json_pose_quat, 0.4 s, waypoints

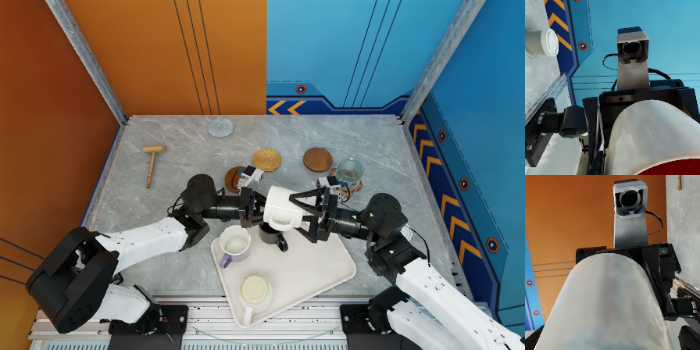R 191 -66 273, 26 96 -3, -9 0 -100, 92. L 208 -34 242, -6 -100 -1, -3 -1 100, 11. Camera -90 1 847, 55 0 -84, 0 -100 0
{"right": {"position": [0.191, -0.066, 0.273], "rotation": [0.694, -0.706, 0.126, -0.063], "gripper": 0.092}, "left": {"position": [0.208, -0.034, 0.242], "rotation": [0.705, 0.709, -0.030, -0.009], "gripper": 0.011}}

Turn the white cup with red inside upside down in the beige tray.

{"right": {"position": [0.194, -0.067, 0.279], "rotation": [0.701, -0.698, 0.126, -0.073], "gripper": 0.093}, "left": {"rotation": [0.705, 0.708, -0.031, -0.009], "gripper": 0.000}}
